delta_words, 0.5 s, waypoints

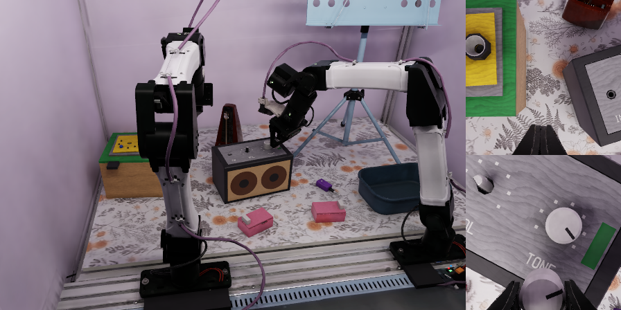R 131 516 922, -30 91 27, 67 0 74, 23. L -101 414 892, -3 86 50, 100 0 4, 0. Camera 688, 0 52 85, 100 -1 0

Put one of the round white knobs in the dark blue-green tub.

R right 201 down 13 near 2 tipaway 1 cw 29 close 5 L right 0
